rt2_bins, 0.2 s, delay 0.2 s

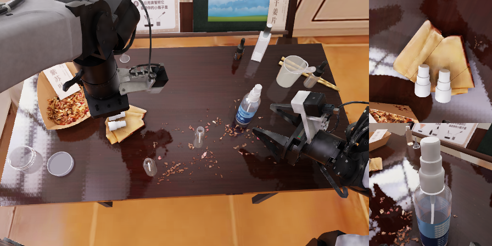R 282 -190 65, 63 74 -25, 75 -66 -4, 70. L 307 135 85, 8 10 -99, -94 -31 -11, 25. Camera 49 -2 551, 42 -2 -91, -3 -100 2

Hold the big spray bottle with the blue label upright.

0 129 128 128 128 128 128 61 128 128 128 128 128 128 190
